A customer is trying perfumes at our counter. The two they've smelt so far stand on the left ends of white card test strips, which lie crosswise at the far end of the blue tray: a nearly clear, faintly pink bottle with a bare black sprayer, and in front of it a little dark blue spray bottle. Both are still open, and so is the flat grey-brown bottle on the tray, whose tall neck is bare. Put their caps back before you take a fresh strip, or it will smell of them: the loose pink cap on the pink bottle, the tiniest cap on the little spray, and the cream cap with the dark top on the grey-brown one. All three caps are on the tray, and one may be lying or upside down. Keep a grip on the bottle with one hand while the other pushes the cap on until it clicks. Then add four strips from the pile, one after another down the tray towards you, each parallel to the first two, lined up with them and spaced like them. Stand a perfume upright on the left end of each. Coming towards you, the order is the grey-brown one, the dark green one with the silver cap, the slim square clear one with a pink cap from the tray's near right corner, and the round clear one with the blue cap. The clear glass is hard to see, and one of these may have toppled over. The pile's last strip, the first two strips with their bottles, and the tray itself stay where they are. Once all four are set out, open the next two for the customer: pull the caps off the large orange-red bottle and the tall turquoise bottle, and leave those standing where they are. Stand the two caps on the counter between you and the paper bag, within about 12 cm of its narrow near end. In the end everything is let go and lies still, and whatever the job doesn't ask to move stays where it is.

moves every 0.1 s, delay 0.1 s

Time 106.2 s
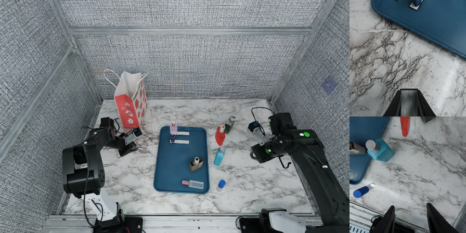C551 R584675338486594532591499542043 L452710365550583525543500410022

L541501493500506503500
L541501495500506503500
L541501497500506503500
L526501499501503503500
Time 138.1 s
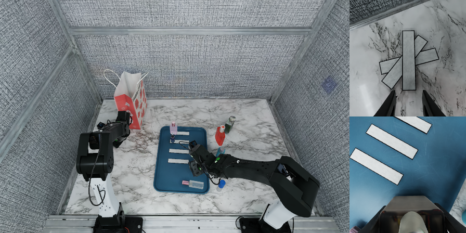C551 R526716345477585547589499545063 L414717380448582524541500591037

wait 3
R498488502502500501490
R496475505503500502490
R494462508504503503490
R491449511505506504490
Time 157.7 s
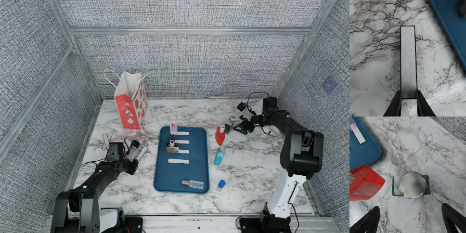C551 R583702397443570543560500580085 L451716348523585548590501456022

L507490505504502496500
L505492504503502497500
L503494504
L501496504
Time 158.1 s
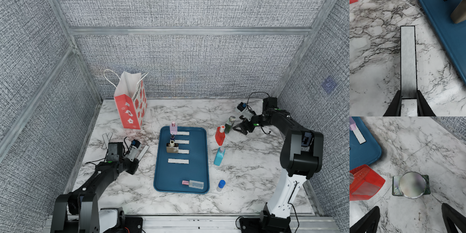C551 R583702397443570543560500580085 L453714349526583549589499454022

L500497504
L499497504
L499497503
L499498503
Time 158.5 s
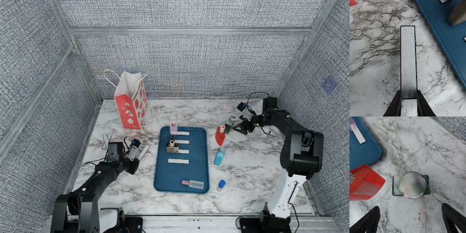C551 R583702397443570543560500580085 L453714349527582550588499453022

hold
hold
hold
hold
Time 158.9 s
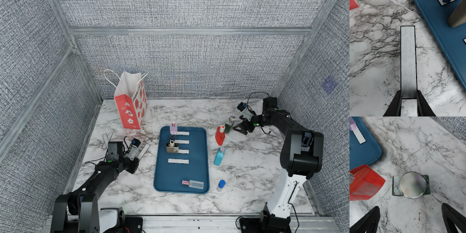C551 R583702397443570543560500580085 L453713350527582551588500453022

hold
L508497497500508500500
L517493494501516501500
L524494489500523500500
L528498483498526500500
L529502478496528500500
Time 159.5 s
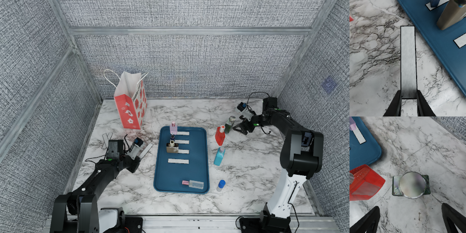C551 R583702397443570543560500580085 L457710350533580549581502442022

L530505476495529500500
L531506477495529500500
L531506477495529500500
L532505479495529499500
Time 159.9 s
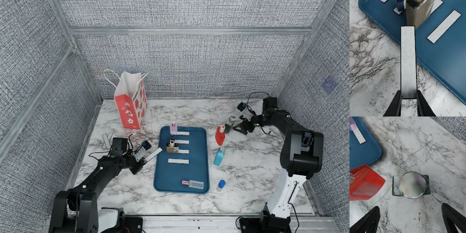C551 R583702397443570543560500580085 L465710346544581539562504422022

L532505480496528499500
L533506481496528499500
L533507481495528500500
L534508483495528500500
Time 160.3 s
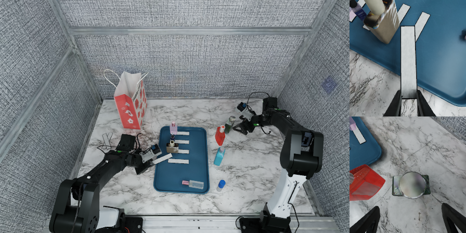C551 R583702397443570543560500580085 L475710344552581525538504408022

L534509483495528500500
L533511482495528499500
L532512481494528499500
L522509483494520499500
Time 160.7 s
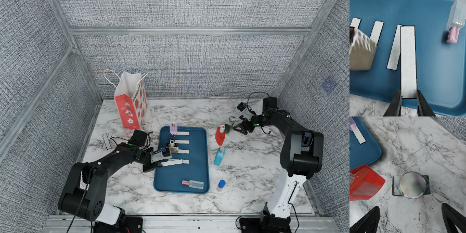C551 R583702397443570543560500580085 L486711342556582510511505401022

L517512486496515499500
L513515488497510499500
L511516490496508499500
L508517489495506500500
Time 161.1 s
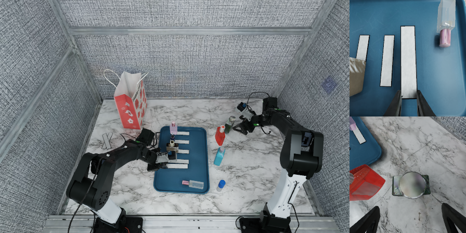C551 R583702397443570543560500580085 L491714341557582502495505400022

L504515489495504500500
L502514488494502500500
L501514487494502500500
L500513486493501500500
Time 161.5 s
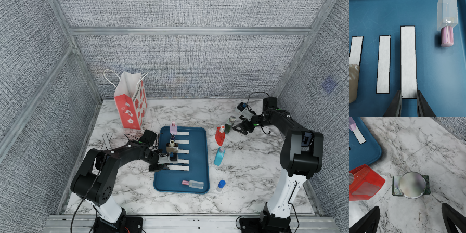C551 R583702397443570543560500580085 L492717342557582500492506400022

L499514485493501500500
L498516484493501501500
L498517484493500501500
L497517484492500501500
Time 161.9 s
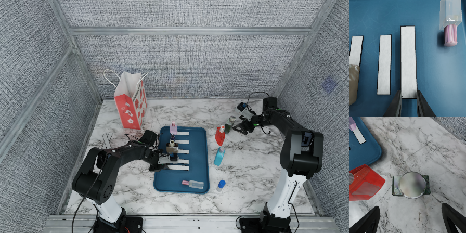C551 R583702397443570543560500580085 L493718342557582501492506400022

L497515485493500501500
L497513485493500501500
L497511484493500501500
L497511484492500501500
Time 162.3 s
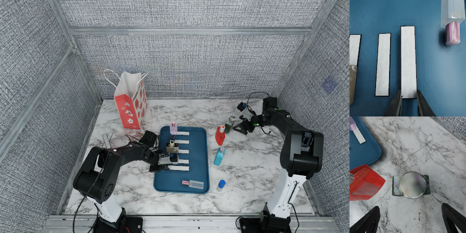C551 R583702397443571543560500580085 L493720342557582501492506400022

L497511484492500501500
L498509485493500501500
L499505489495500501500
L500501494497500500500
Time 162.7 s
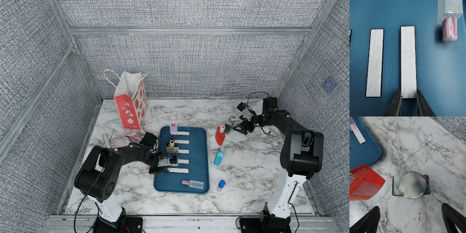C551 R583702397443571543560500580085 L492722340557582498492503400022

L500500496
L500500497
hold
hold
